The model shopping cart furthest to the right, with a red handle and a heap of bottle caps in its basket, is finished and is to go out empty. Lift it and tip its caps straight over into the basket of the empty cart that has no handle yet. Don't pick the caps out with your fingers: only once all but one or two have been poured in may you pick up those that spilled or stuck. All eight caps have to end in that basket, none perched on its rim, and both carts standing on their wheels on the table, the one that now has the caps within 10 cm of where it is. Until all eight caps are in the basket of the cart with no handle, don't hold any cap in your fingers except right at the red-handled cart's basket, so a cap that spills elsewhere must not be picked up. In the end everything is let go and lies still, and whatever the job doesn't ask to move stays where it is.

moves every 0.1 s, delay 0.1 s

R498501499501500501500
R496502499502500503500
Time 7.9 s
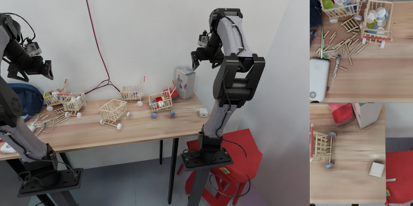C535 R557582429493589545599499516092 L383581401495589546599498515092

R491506497506501506493
R486505496511502510493
R479504495516503515489
R475500498520504518493
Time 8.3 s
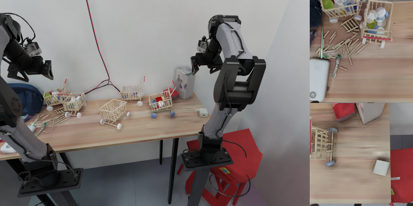C535 R555588426489588546599504515082 L383581401495589546599498515092

R471502502522504520489
R470504505523504521492
R469505508523504522487
R469503510524504523491
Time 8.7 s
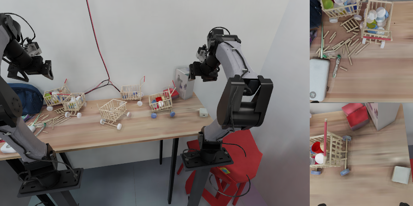C535 R548597423479578559598518512067 L383581401495589546599498515092

R470502512524504522487
R472499513523504520491
R477494513521503518495
R482489514519503515490
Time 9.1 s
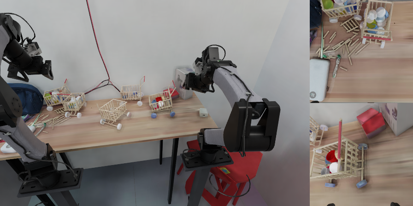C535 R540605422469565570594532512055 L383581401495589546599498515092

R486488513517503513490
R487488511515502511495
R490488509513503509500
R493487509512503508500
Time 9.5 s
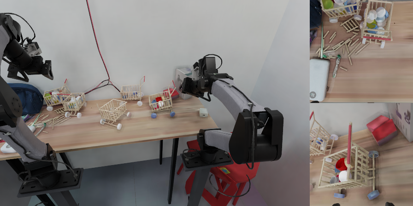C535 R536608424464556575591540514045 L383581401495589546599498515092

R494487508511503507500
R496489508511503507500
R496490507511503506500
R497489506510503505500
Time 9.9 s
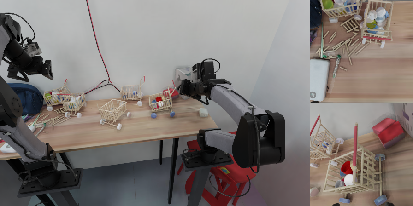C535 R534610425462551577589543515045 L383581401495589546599498515092

R499485506509503504500
R501483506508503503500
R501484505508503502500
R501485504507503502500
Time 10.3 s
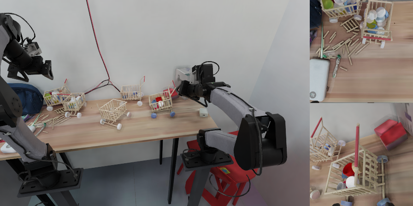C535 R533610425462549578588544515045 L383581401495589546599498515092

R501486504507502502500
R502488504505502502500
R501493503503501501500
R501497501
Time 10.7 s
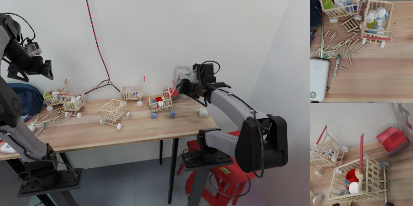C535 R533606426462544581588545516045 L383581401495589546599498515092

hold
hold
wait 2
R499502503502501500500
R497503505503502501500
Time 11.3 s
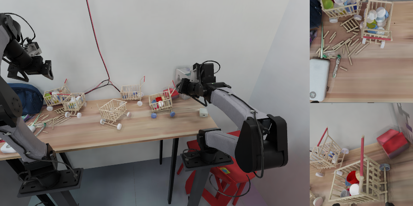C535 R533606426462543582588545517045 L383581401495589546599498515092

R494507514508504502500
R491508521512506502500
R491507526515508503495
R493501529516510503495
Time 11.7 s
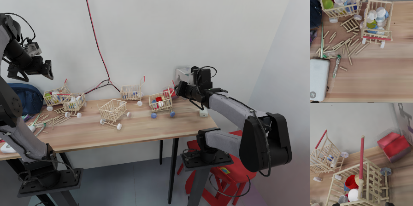C535 R530611430464537586588544518043 L383581401495589546599498515092

R496495528516510504495
R499487521514508504500
R500486517514507504495
R499487514513506503495
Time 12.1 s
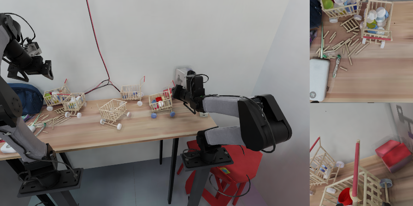C535 R529613436470528591588544516037 L383581401495589546599498515092

R497495513510505502495
R498497512508504502495
R498498511507504502495
R498495510508504502495
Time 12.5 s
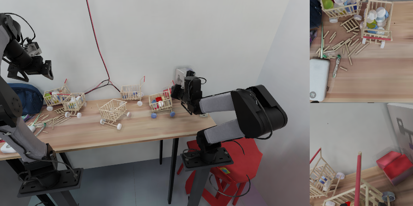C535 R528614439473521594588544516029 L383581401495589546599498515092

R497497509507503502500
R499498506505503501495
R500498504504502501495
R499497502503501501495
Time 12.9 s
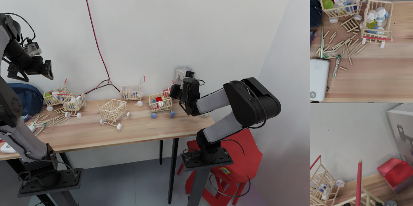C535 R527613441475515596588545516023 L383581401495589546599498515092

R499501501501501500495
R499504501499500499495
R499506500498500499495
R499506500498500499495
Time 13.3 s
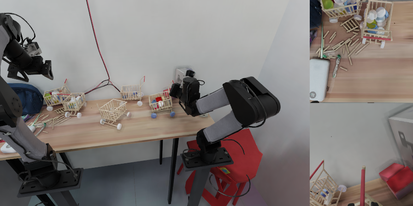C535 R527612442475513596588545517016 L383581401495589546599498515092

R499505500499500499495
R500504500499500499495
R500502500499500500495
R500499500500500500495
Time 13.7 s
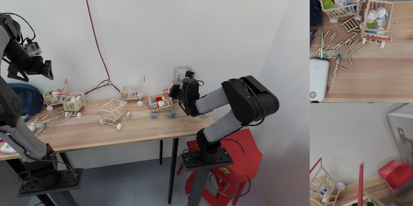C535 R527613442475514596588545516007 L383581401495589546599498515092

R500499500500500500495
R500499500500500500495
R500499500500500499495
R500499500500500499508
hold
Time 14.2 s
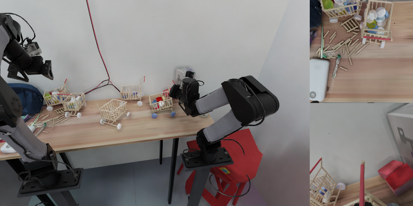C535 R527613442475514596588545516006 L383581401495589546599498515092

hold
hold
R500495499500500500490
R500490499
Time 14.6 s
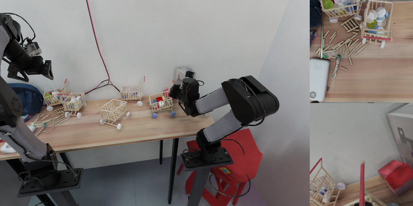C535 R527613442475514596588545516006 L383581401495589546599498515092

R498477497
R496464496501499499495
R488446497501498499495
R483435497501497498495
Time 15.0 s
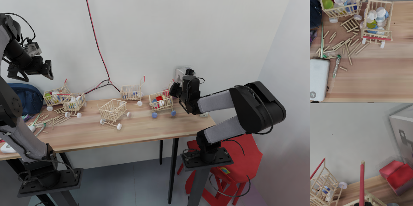C535 R526606440474514596588544517006 L383581401495589546599498515092

R474435497500496496495
R470440496498496494495
R464448496497496492495
R460452499497496491495
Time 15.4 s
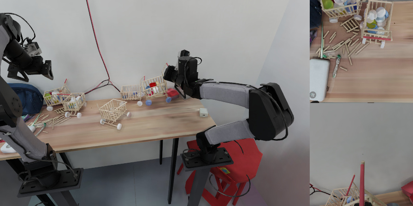C535 R514582438467512594587542525006 L383581401495589546599498515092

R455459501497496490495
R452462502497495489495
R461472501498497491495
R473481501499498493495
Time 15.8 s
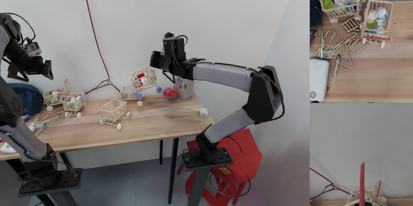C535 R497569438461517590588535532006 L383581401495589546599498515092

R483490501499500495495
R487491503500500496495
R487489503
R489487502501499499495
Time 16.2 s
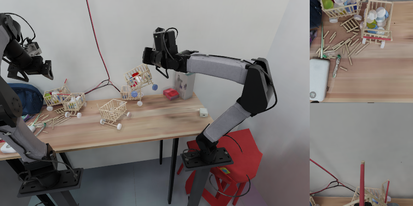C535 R492568437460521589590530533006 L383581401495589546599498515092

R490487502
R490486502
R490487502501499500495
R489488502
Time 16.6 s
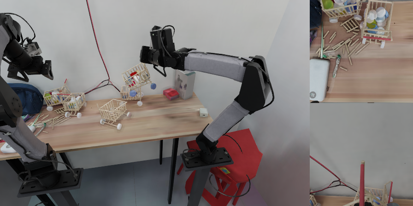C535 R489567437459521589590529534006 L383581401495589546599498515092

R492489503
R494490503
R497491503
R497490503
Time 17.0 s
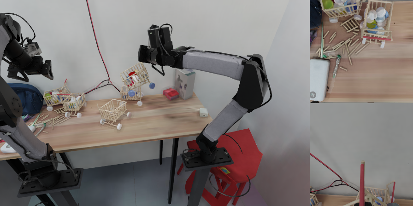C535 R488567437459522589590528535006 L383581401495589546599498515092

R497490503
R497490503
R498492502
R498495501
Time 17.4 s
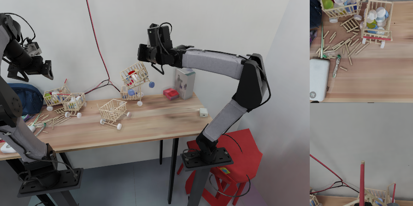C535 R488565437459521589590528534006 L383581401495589546599498515092

R499497501
R499498501
hold
hold
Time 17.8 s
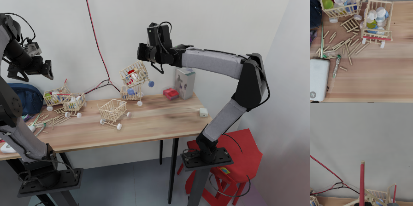C535 R487564437459521589590528534006 L383581401495589546599498515092

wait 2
R498499500502500498495
R496500499502500496495
R490504497504500490495
R485508495506500486495
R480512493507500481495
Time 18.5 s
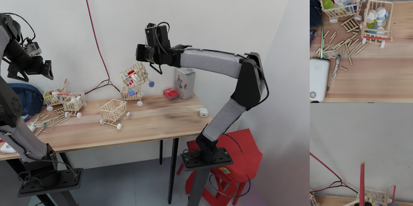C535 R484566436460522589591520536006 L383581401495589546599498515092

R478512492509501478495
R476511492510502477495
R475509492511503476495
R474511492511503476495
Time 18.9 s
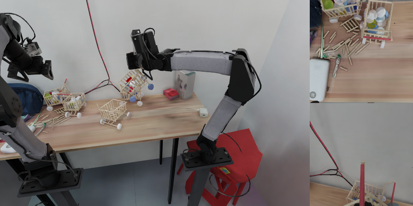C535 R474572432463525589592495540006 L383581401495589546599498515092

R474515493512503476495
R475518493511504477495
R476518494511504478495
R477514494510504479495
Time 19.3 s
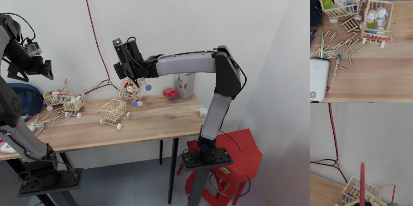C535 R464579428468525591586468539006 L383581401495589546599498515092

R479510495510503481495
R481508495509503482495
R482508495509503482495
R483509495508503481495
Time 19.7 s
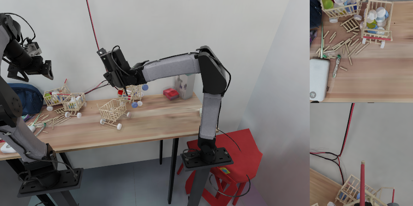C535 R455583426472523593578449536006 L383581401495589546599498515092

R483510495508503481495
R484510495508503480495
R484510495508503480495
R484511495507503480495
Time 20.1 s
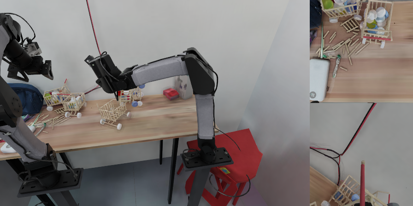C535 R448586424476520595568433531006 L383581401495589546599498515092

R484511495507503480495
R485512494507503479495
R485513494507503478495
R485515494507502478495
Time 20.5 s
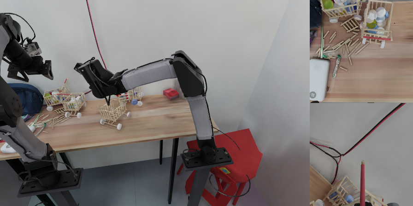C535 R441588422480518596555421526006 L383581401495589546599498515092

R486516495507502478495
R487517495507502478495
R486517495507502478495
R485518495507502478495
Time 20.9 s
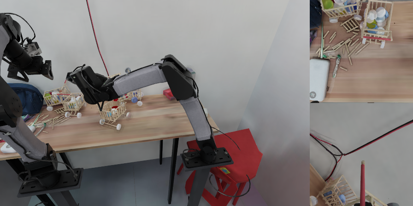C535 R436592420482515597539410521006 L383581401495589546599498515092

R485520495507502478495
R484523496506502476495
R483525496505502475495
R482527496504502473495
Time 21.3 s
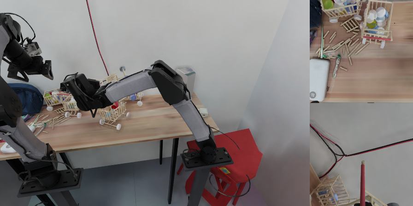C535 R429597418485512598520403515006 L383581401495589546599498515092

R483529496503501472495
R490526497501501476495
R494528498501501475495
R496528498500501476495
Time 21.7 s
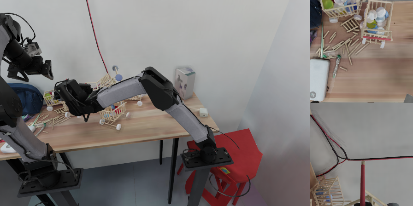C535 R423600417486511598505401512006 L383581401495589546599498515092

R496529497500500477495
R497530497500500478495
R499528497500500480495
R499525498500501482495
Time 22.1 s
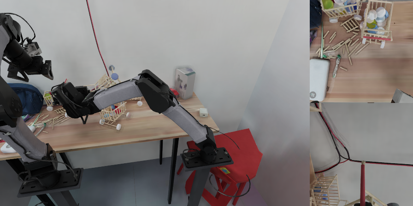C535 R421604417487513598492401512006 L383581401495589546599498515092

R500524498500501483495
R500524497500501483495
R501526497500500482495
R502524497500500483495
